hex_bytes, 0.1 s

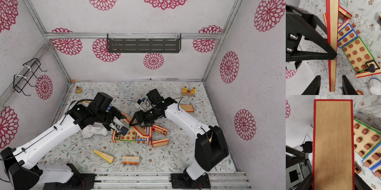R -50 696 366, -77 62 -15, 58 77 27, 63. L -112 655 367, 55 78 29, -52 59 -61, 36. Camera 890, -1 77 63, 100 1 0

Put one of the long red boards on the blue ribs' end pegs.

80680780480C7FB7F6C1B8008008008008008009C8
